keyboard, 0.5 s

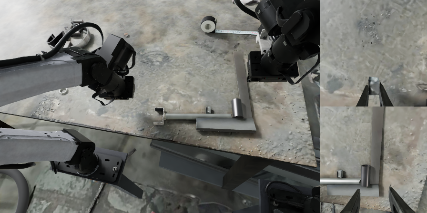R 221 429 335, 0 95 30, 100 2 -6, 38. L -173 506 367, 2 93 38, 100 1 -7, 14. Camera 574, -9 85 52, 99 11 0

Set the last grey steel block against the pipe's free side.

R> d59 r33 w4 i5 q1 l1 L> d47 s6 e14 x14
